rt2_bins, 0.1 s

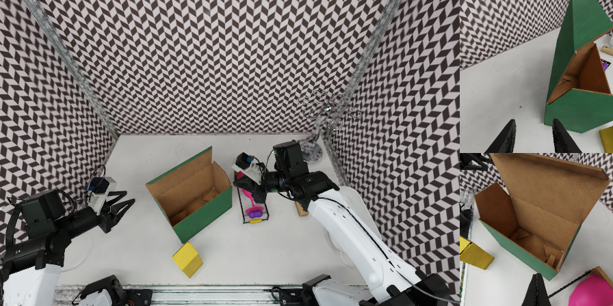R 278 -72 259, 25 82 -51, 96 -29 0, 0. L 234 256 252, 72 -55 -42, -62 -79 -3, 38. Camera -42 -53 797, 64 0 -77, 0 -100 -1

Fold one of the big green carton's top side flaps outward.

0 128 128 128 128 128 128 255 128 128 128 128 120 120 150
